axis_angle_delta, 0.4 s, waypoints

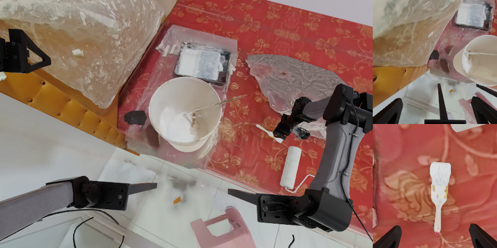R 369 -479 94, -1 -6 -100, -85 52 -2, 88. L 272 355 741, 47 1 -88, 2 -100 0, 92. Camera 67 -1 994, 32 6 -94, 7 -100 -4

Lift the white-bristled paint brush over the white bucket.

right position: -1.1 -0.1 -1.2; rotation: 0.14 0.75 -0.64 2.5; gripper: 8.7
